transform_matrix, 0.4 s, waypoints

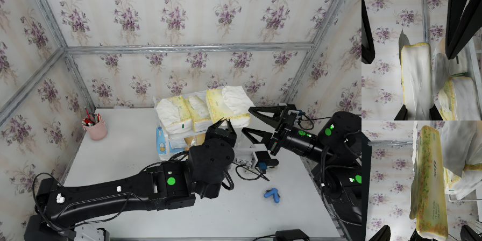R 227 -151 441, 56 83 0, -2 1 -100, 74. L 220 -85 436, 93 -36 -4, -3 4 -100, 20. Camera -115 23 807, 69 2 -73, 1 -100 -1
right matrix: 0.828 -0.019 0.561 0.227 -0.561 0.010 0.828 -0.151 -0.021 -1.000 -0.003 0.441; gripper: 0.074
left matrix: -0.362 -0.029 0.932 0.220 -0.932 0.044 -0.361 -0.085 -0.030 -0.999 -0.043 0.436; gripper: 0.020

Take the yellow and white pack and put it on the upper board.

right matrix: 0.826 0.002 0.564 0.235 -0.564 0.008 0.826 -0.139 -0.003 -1.000 0.008 0.445; gripper: 0.073
left matrix: -0.366 -0.029 0.930 0.220 -0.930 0.044 -0.365 -0.085 -0.030 -0.999 -0.043 0.437; gripper: 0.000
